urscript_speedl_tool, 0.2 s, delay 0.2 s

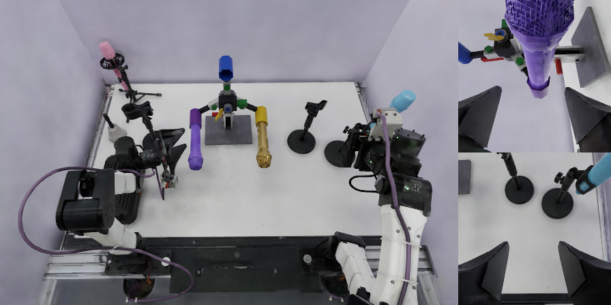R 340 663 396, -3 53 84, 100 4 0, 65. L -165 774 509, 93 7 36, -6 100 -5, 87. Camera 948, -1 86 51, 100 1 0

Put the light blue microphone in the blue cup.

speedl(in_tool([0.055, 0.119, 0.055, -0.33, 0.15, 0.24]), a=5) # right
rq_move(74) # right
speedl(in_tool([0.000, -0.008, -0.010, 0.00, 0.02, 0.03]), a=5) # left
rq_move(12) # left
